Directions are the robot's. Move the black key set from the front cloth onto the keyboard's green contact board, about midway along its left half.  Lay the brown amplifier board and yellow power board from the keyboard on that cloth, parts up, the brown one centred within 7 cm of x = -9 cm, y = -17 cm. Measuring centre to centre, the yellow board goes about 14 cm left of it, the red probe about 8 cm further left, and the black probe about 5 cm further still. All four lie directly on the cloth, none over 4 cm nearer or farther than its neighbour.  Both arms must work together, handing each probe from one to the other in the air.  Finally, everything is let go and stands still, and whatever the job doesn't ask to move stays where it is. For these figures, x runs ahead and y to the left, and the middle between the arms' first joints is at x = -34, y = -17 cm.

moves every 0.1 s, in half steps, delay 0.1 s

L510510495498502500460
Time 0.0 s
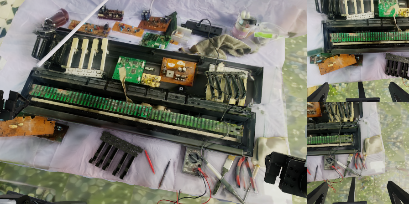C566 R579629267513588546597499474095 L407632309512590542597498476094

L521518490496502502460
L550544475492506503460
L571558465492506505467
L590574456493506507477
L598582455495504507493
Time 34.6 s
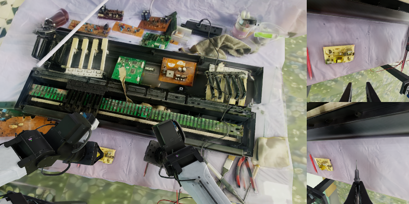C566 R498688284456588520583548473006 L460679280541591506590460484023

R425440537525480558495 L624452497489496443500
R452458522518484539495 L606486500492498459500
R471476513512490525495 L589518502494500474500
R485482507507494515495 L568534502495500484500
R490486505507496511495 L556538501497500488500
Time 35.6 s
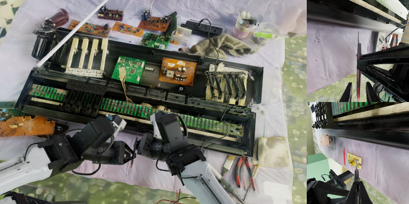C566 R487681289431568523568573487006 L485680280565576503576436490023

R500494502 L510512497
L508514495
L506514495
L504512496
L504508498
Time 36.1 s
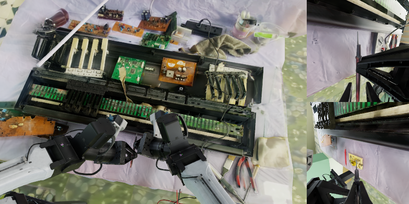C566 R487680290430568523567573488006 L486681280565576503576436490023

hold
hold
hold
hold
hold
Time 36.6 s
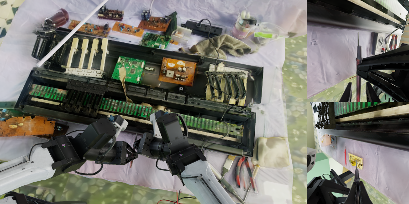C566 R487680290430568523567573488006 L486681280566575504575435490023

L498500498500502500477
L498500498500502500477
L500500498500502500492
L500498500498500498495
L500500500498500500495
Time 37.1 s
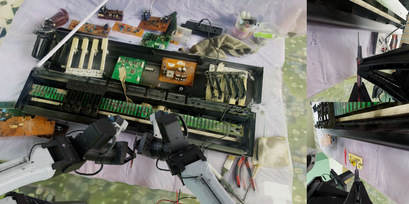C566 R487680290430568523567573488006 L486681280566575503575435489005

L500500500500500500495
R500498500500502500523 L500500498
R500498500500502500523
R500500500500502500517
hold
R500504500
R500504500
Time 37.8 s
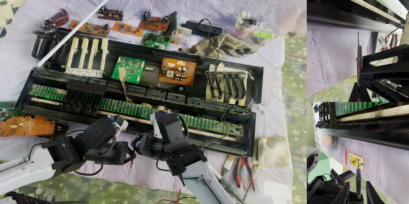C566 R487680290430567523567573488028 L486681280566575503575435489005

R512494497 L484492499
R526482494 L470486501
R551466505505504489519 L430484502503502512495
R570456518510504481519 L394482508506502520495
R578464559522508460510 L354502511510504539495
R577470597531512443500 L330528507509508555495
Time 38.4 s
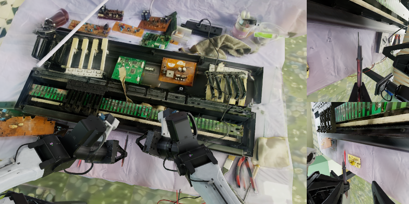C566 R496674293436571530571569488046 L474679282561579506579440489005

R584482625540518428500 L313552503508510570495
R593504640539522416500 L303560502509512577495
R605522643538526408500 L309554499509514576495
R610520649538528406500 L317544501509514572495
R608514647538526412500 L343542500508514562495
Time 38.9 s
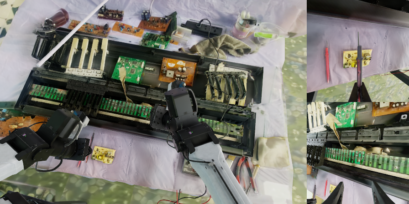C566 R508668316470579554592540493046 L445687285531595509595471486005

R602506647539524418500 L365544500507514554495
R590516654532520433500 L403552499506512542495
R583524661527518447500 L432556502507510532495
R568534650519512464500 L459552508506508520495
R556542631512508475500 L475548512507504511495
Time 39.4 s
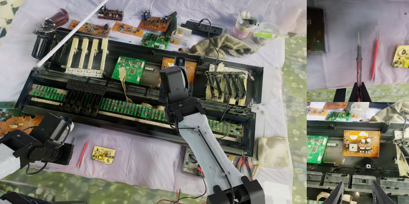C566 R524673347510570571599501485046 L425699284505599509598497480005

R539540601507502485500 L483538516507502507495
R528536582505500489500 L489532515507502505495
R517532555501500492500 L491524515507500505495
R512528541 L491520513504500504495
R508528523 L489510509504500504495
